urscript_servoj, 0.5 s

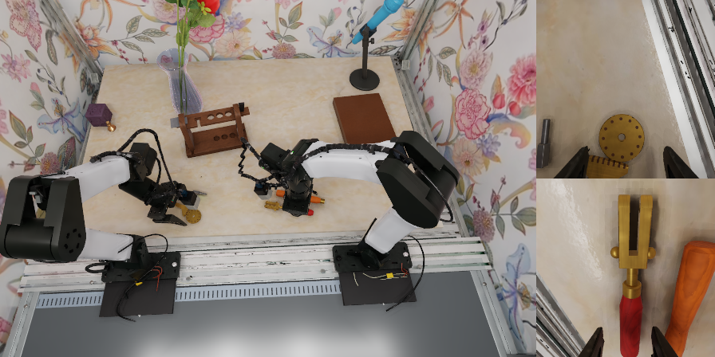R joints 51 90 49 -52 -1 -24, 142 -116 35, -4 -3 -100, 97 -25 -3, 37. L joints -6 79 32 -50 34 100, 141 194 33, -15 -55 -82, -97 25 1, 63. Camera -191 -34 829, 47 -1 -88, -4 -100 -1
servoj([0.8898, 1.5633, 0.8581, -0.9113, -0.0251, -0.4192]) # right
rq_move(153) # right
servoj([-0.1125, 1.3717, 0.5538, -0.8790, 0.5945, 1.7491]) # left
rq_move(84) # left

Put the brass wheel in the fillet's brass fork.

servoj([0.8935, 1.5990, 0.8189, -0.8210, -0.0232, -0.3989]) # right
rq_move(150) # right
servoj([-0.1642, 1.4066, 0.5113, -0.7599, 0.5961, 1.6864]) # left
rq_move(81) # left
